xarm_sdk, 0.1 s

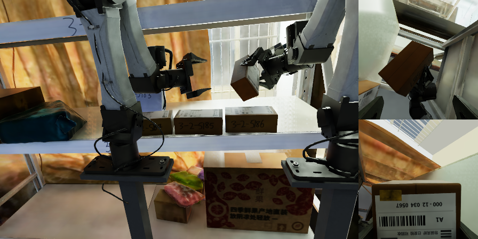R 385 -96 150, 66 70 -26, 26 -54 -80, 83. L 319 55 161, 56 -83 -5, 29 14 95, 92. Camera -414 5 278, 92 20 -34, 17 -98 -9
right.set_servo_cartesian([385.4, -95.7, 150.0, -108.0, -32.5, -33.2])
right.set_gripper_position(764)
left.set_servo_cartesian([318.6, 55.5, 161.1, 93.1, 18.2, 35.3])
left.set_gripper_position(844)

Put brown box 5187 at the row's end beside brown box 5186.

right.set_servo_cartesian([379.3, -125.0, 150.2, -117.7, -55.1, -21.3])
right.set_gripper_position(711)
left.set_servo_cartesian([319.8, 53.5, 167.5, 92.4, 18.4, 34.5])
left.set_gripper_position(850)
